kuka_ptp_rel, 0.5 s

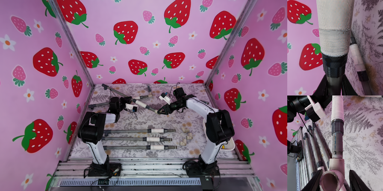R joints 17 104 76 -42 -51 -16, 342 -64 142, 1 82 -57, 67 -43 -60, 47. L joints -9 105 47 43 23 96, 476 162 124, 81 -52 -27, -24 14 -96, 22. Camera -133 45 894, 64 1 -77, -1 -100 -2

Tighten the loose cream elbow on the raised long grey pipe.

R: PTP_REL {A1 -1.82, A2 -0.65, A3 1.28, A4 -3.97, A5 -0.53, A6 -2.17}
R: GRIP(48.1)
L: PTP_REL {A1 0.12, A2 0.32, A3 0.12, A4 0.16, A5 0.26, A6 -0.11}
L: GRIP(0.0)
